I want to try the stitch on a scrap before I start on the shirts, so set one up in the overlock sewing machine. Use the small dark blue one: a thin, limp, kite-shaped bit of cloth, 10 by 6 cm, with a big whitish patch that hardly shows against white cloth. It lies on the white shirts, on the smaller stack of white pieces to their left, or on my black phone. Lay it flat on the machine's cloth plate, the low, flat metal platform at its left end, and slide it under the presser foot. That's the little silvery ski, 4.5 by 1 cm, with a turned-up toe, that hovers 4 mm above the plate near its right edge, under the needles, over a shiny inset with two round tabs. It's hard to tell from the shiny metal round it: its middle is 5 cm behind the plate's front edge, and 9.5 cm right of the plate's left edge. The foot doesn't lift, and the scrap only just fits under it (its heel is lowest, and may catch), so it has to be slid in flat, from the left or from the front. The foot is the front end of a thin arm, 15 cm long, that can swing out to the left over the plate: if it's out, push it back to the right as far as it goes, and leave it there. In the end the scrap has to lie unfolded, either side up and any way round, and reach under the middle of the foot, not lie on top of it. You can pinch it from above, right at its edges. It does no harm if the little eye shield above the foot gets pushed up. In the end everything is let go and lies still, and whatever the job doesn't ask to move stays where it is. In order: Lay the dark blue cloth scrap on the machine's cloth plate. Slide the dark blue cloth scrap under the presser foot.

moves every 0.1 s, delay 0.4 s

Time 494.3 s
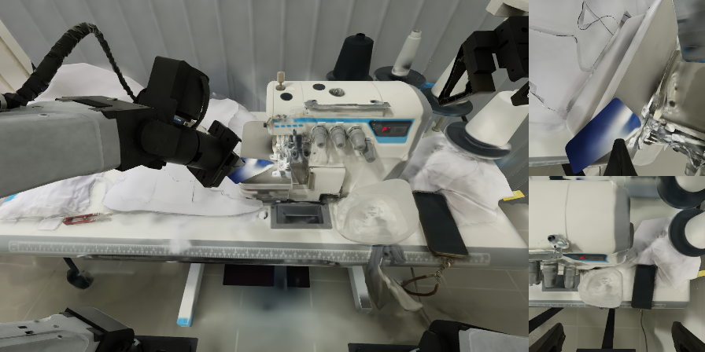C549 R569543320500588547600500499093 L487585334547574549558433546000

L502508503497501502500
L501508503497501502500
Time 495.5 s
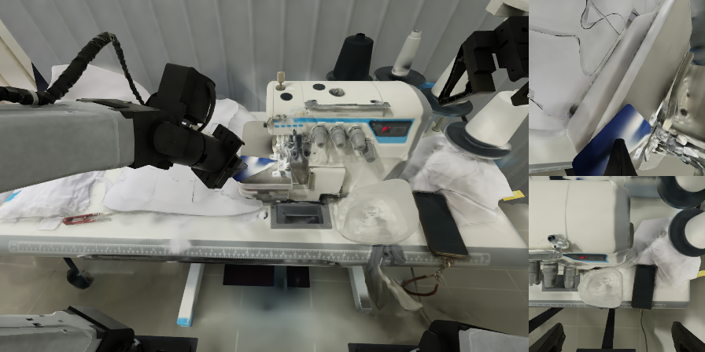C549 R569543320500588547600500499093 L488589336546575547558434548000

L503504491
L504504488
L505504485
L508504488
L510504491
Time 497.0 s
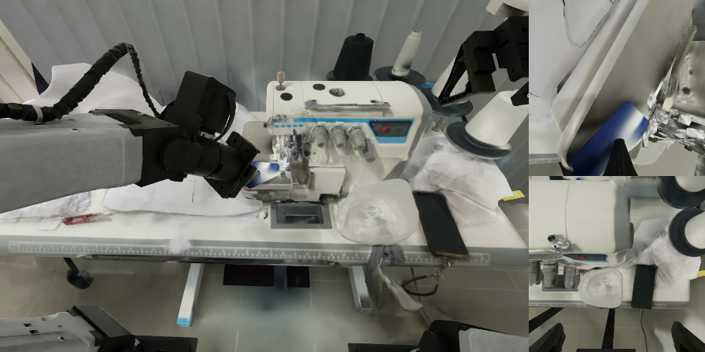C549 R569543320500588547600500499093 L495589331547574548558433547000

L505504505
L503504503
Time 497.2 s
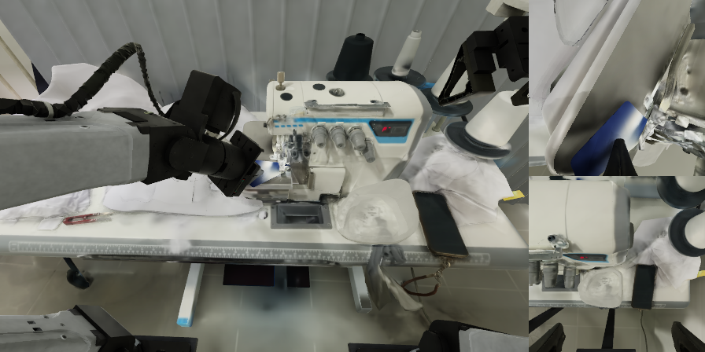C549 R569543320500588547600500499093 L496589332547574548558433547000

L502504502
L501504502
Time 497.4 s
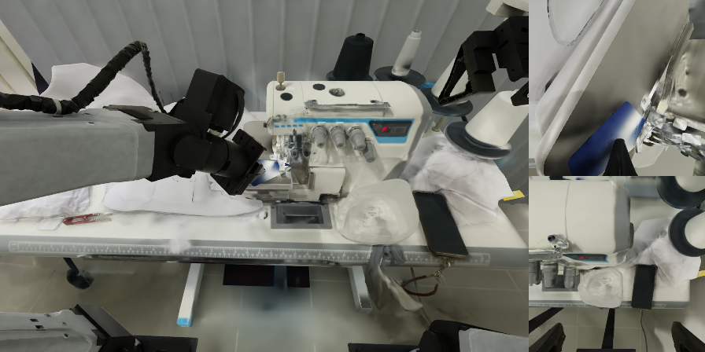C549 R569543320500588547600500499093 L497589333547574548558433547000

L501504502
L502504502
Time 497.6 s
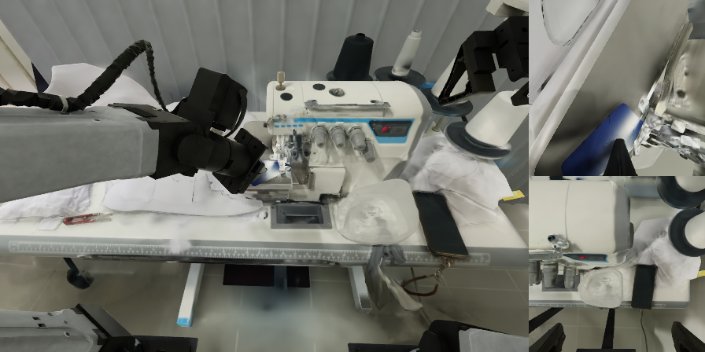C549 R569543320500588547600500499093 L498589333547574548558433547000

L501504502
L500504500
L498504499
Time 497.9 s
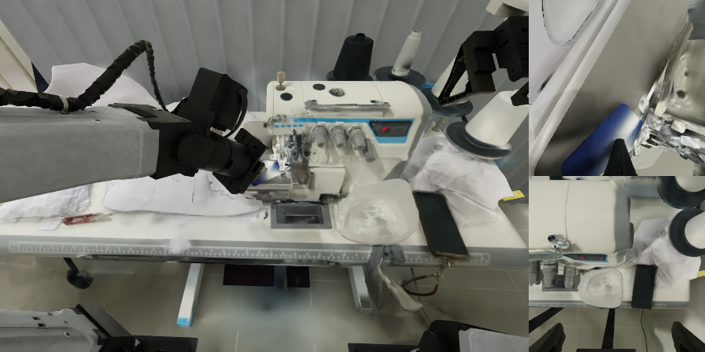C549 R569543320500588547600500499093 L498589333547574548558433547000

L498504498
L498504498
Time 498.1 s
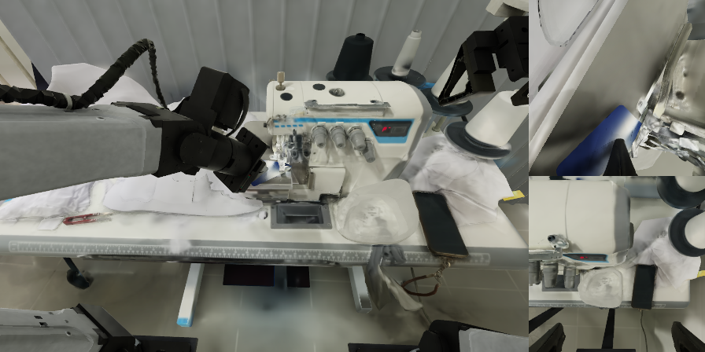C549 R569543320500588547600500499093 L499589334547574548558433547000

L498504498
L498504498
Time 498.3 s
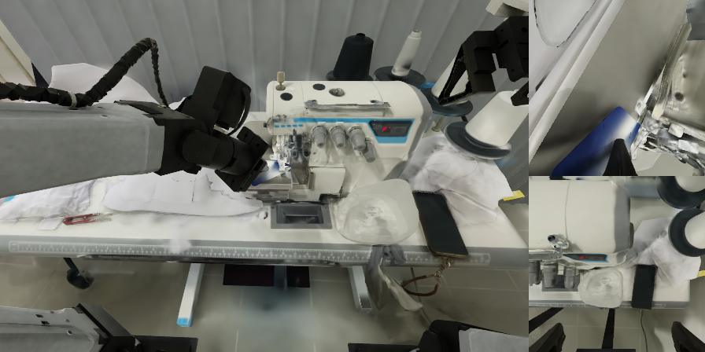C549 R569543320500588547600500499093 L499589334546575548558434547000

L498503498
L498503498
L498503498
L498503498
L498503498
L498503498
L498503498
L499503499
L499502499
L499502500
L499502500
hold
L500500501
L501499502501500500500
L502497503
L503495503502500499500
L502492503503500498500
L502487502504500498500
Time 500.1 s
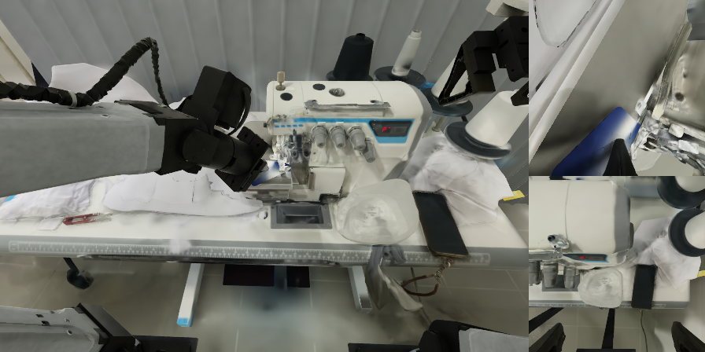C549 R569543320500588547600500499093 L499589334546575548558434548000

L502483502505500497500
L502479502506500496500
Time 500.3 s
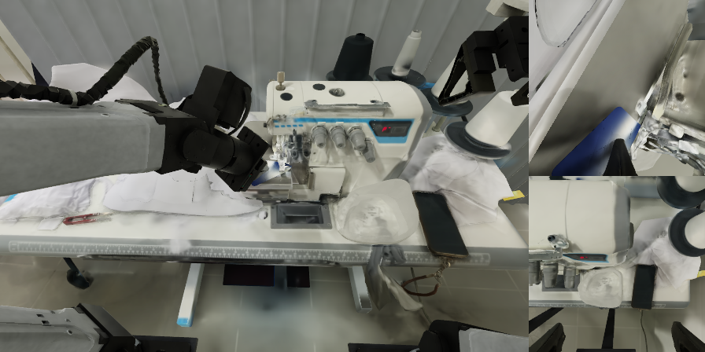C549 R569543320500588547600500499093 L499589334546575547558434548000

L502479502506500496500
L503479503506500495500
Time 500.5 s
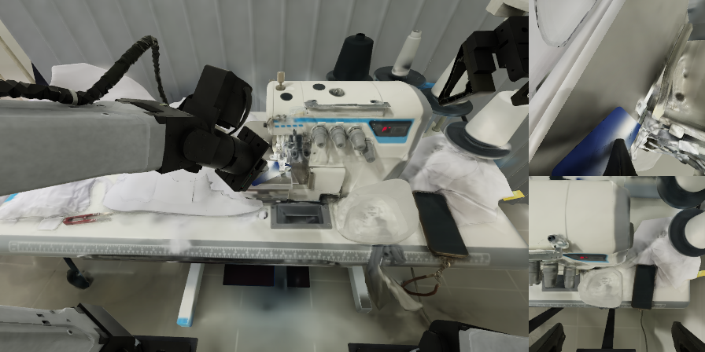C549 R569543320500588547600500499093 L499589334546575547558434548000

L505479504506501495500
L506479504506501494500
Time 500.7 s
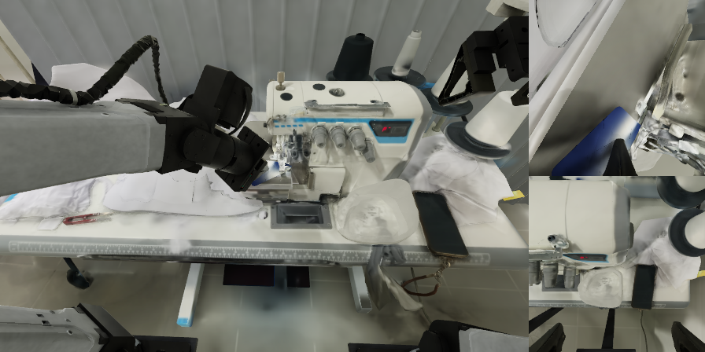C549 R569543320500588547600500499093 L499589334545575548558435548000

L506479504506501494500
L506479504506501494500
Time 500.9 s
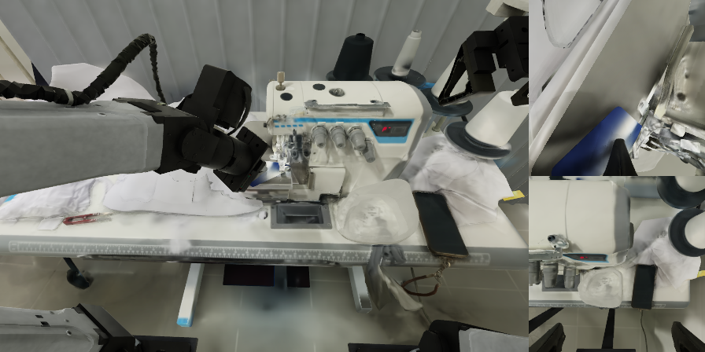C549 R569543320500588547600500499093 L498589334544576548559435549000

L506480505506501494500
L507483505506501495500
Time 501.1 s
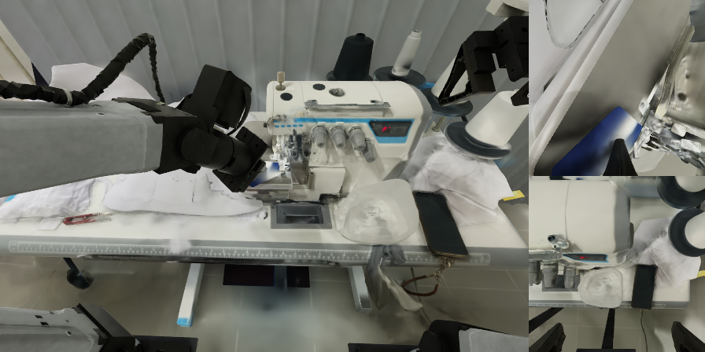C549 R569543320500588547600500499093 L498589334544576548559435549000

L507487505505501496500
L506491505503501497500
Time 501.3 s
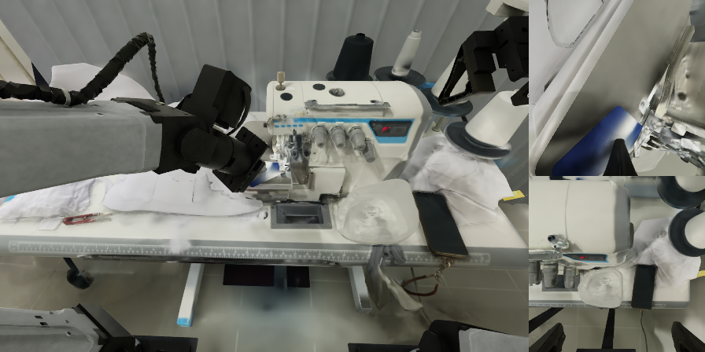C549 R569543320500588547600500499093 L498588333544576548559435549000

L504494503502501498500
L504496502
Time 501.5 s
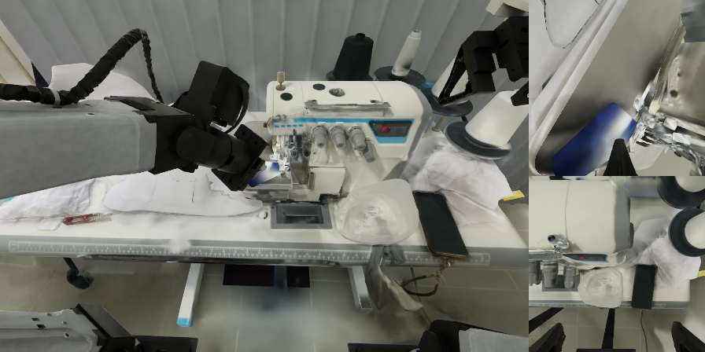C549 R569543320500588547600500499093 L498586333545575549558434548000

L503496502
L502497501
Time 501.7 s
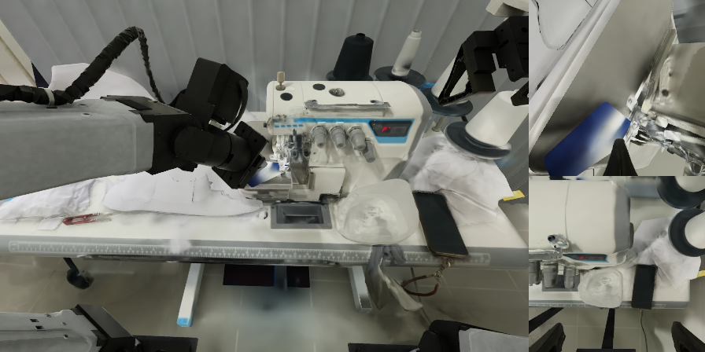C549 R569543320500588547600500499093 L498585334546573551557432546000

L501498501
hold
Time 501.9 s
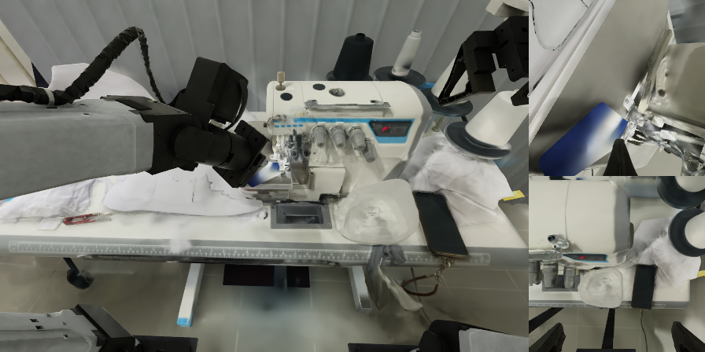C549 R569543320500588547600500499093 L498585334546572551557431546000

hold
hold
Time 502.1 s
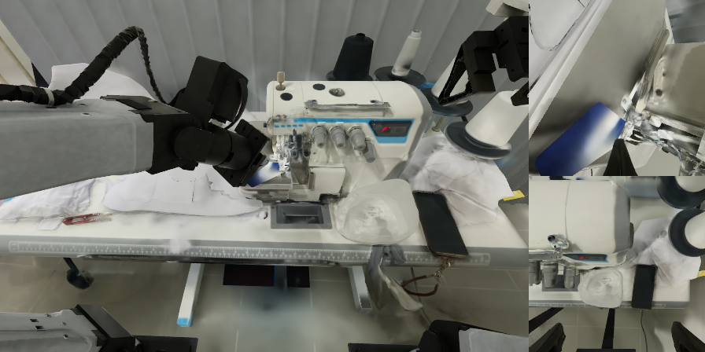C549 R569543320500588547600500499093 L499584335547572551556431545000

hold
L492496495
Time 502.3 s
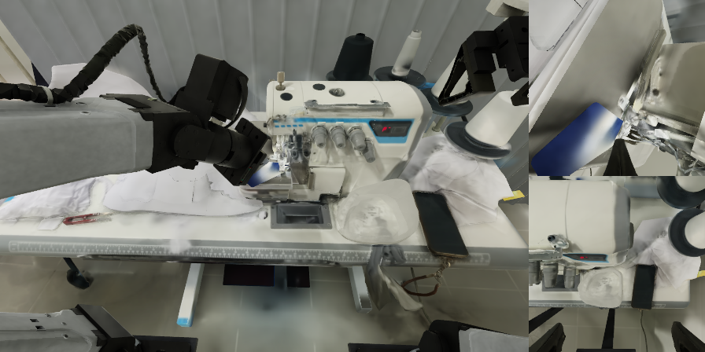C549 R569543320500588547600500499093 L499584335547571552556430545000

L483491491
L471485487500501501514
L461484485499501503506
L463492485497502504500
L462499486495505509504
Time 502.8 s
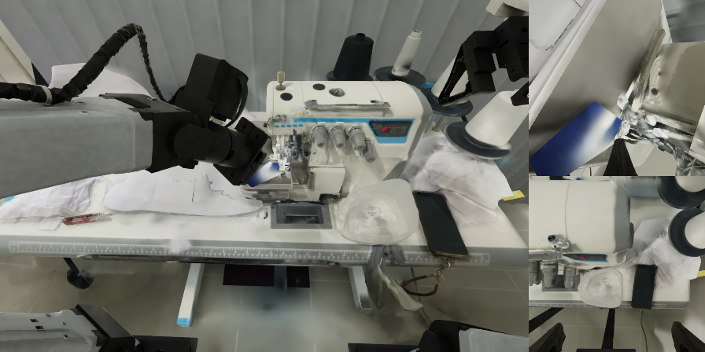C549 R569543320500588547600500499093 L499583335548571551556430544000

L461501489494507513509
L462499492494508513505
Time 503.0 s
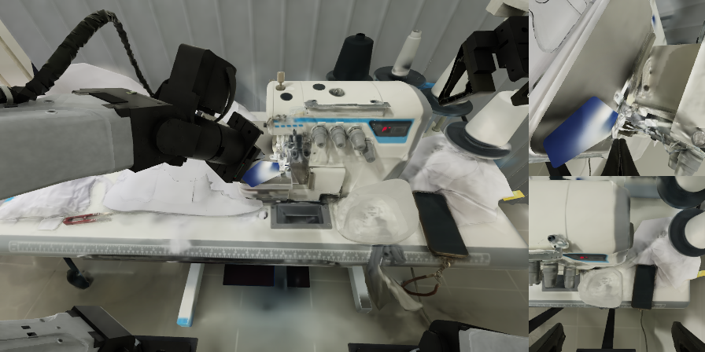C549 R569543320500588547600500499093 L495578334549569553555428543005

L460498491494509514510
L459501489493510515510
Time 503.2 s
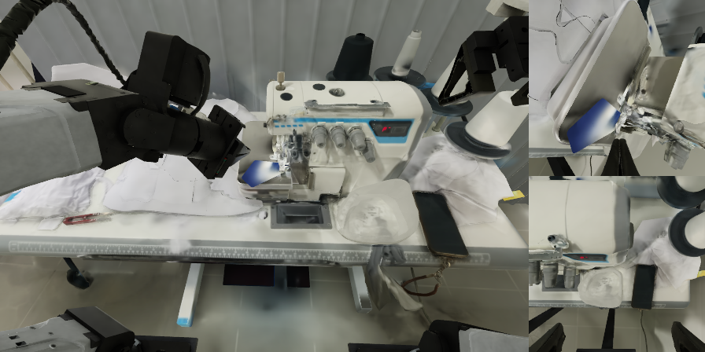C549 R569543320500588547600500499093 L489575333548569554555429543004

L463505489492510514506
L462506488491510515510
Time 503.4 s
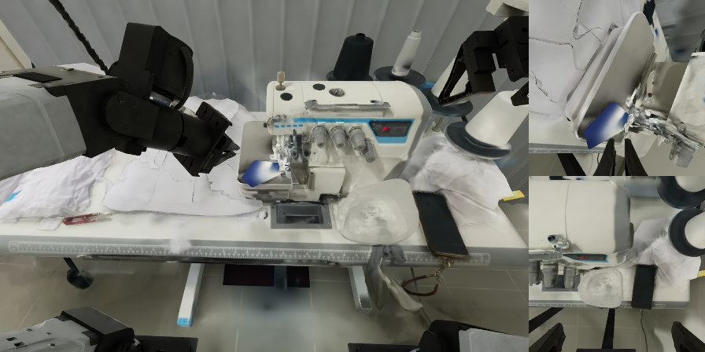C549 R569543320500588547600500499093 L483574333545572552559432543011

L463506488491511514510
L464505489491510513505
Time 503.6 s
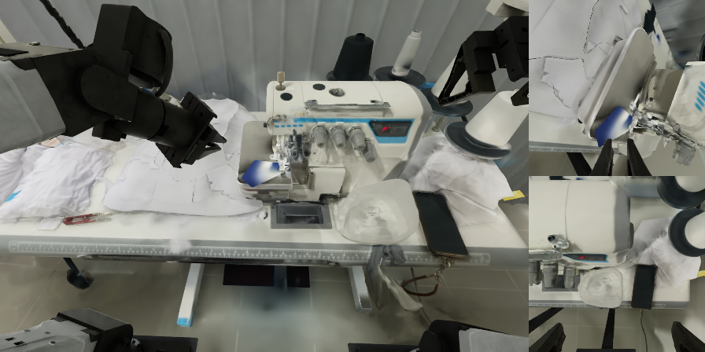C549 R569543320500588547600500499093 L477571334542575552564435542018

L476506488492508510500
L481507488493508508510
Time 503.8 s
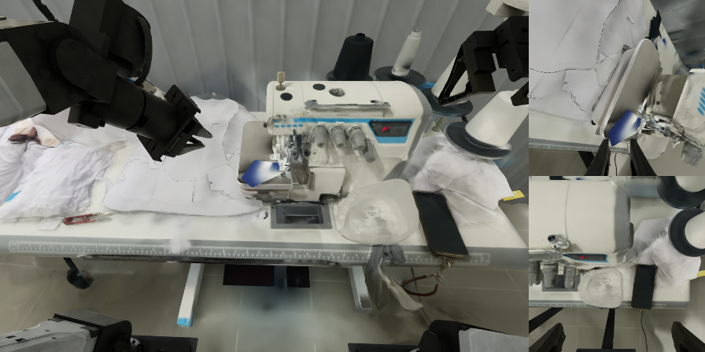C549 R569543320500588547600500499093 L470570334538578550569440541023

L483507488493507507510
L480506492494505507505
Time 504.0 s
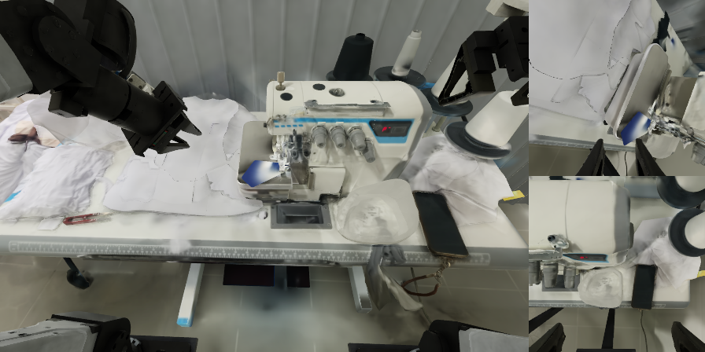C549 R569543320500588547600500499093 L464568334534581547574446540030

L483505493494504506500
L486506493494504505500
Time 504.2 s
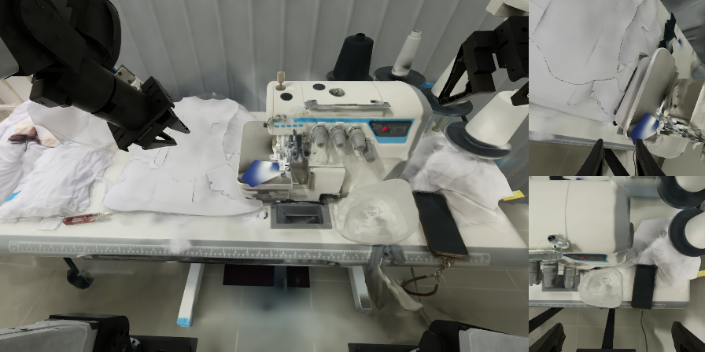C549 R569543320500588547600500499093 L460568334532583545578450538032

L487506493494503505500
L487506493495502505500
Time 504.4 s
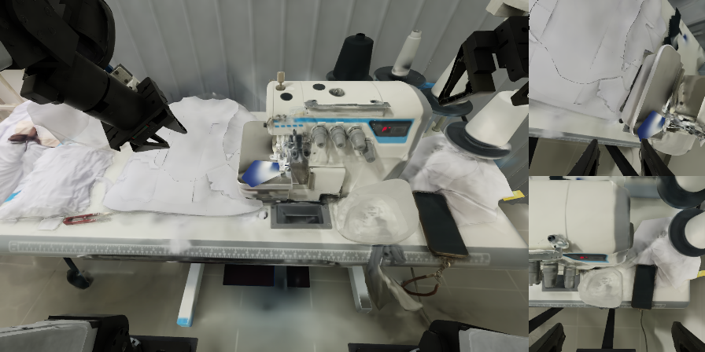C549 R569543320500588547600500499093 L458568333530585543580453537040

L487507493495502505500
L486507494495502505500
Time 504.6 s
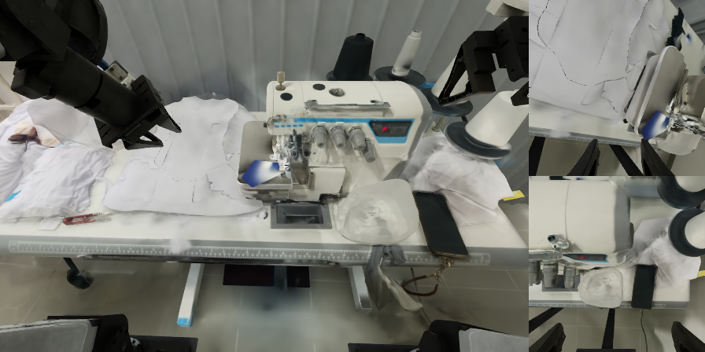C549 R569543320500588547600500499093 L456567333529586542582455535040

L488507495495501504500
L491507495495501503500
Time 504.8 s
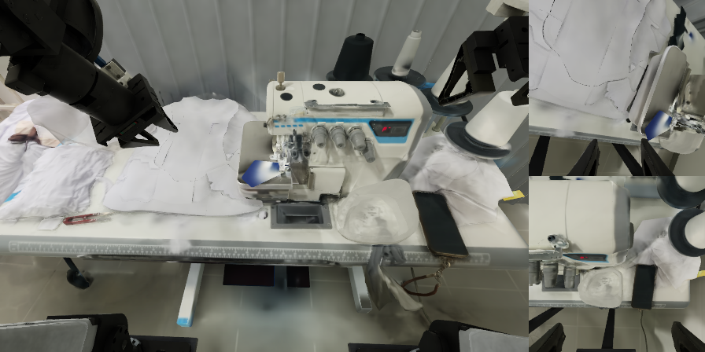C549 R569543320500588547600500499093 L454567333529587541583456534040

L494508494495500502500
L495507494495500502500
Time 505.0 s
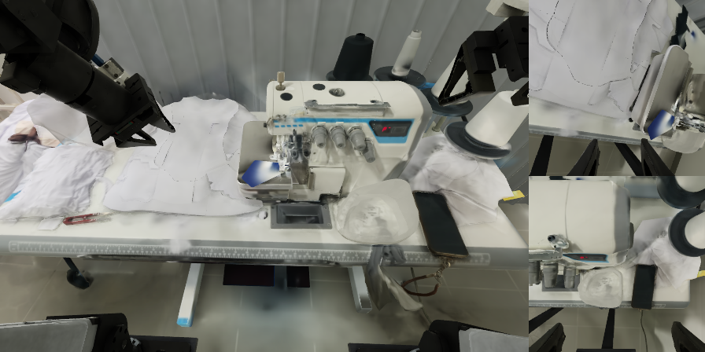C549 R569543320500588547600500499093 L453566333528587541584458534040

L495507494495499502500
L495507495496499502500
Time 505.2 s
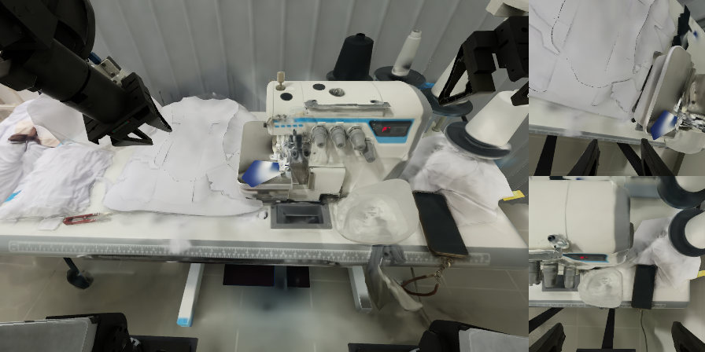C549 R569543320500588547600500499093 L452566333527587540585459533040

L496507496496499501500
L497505497
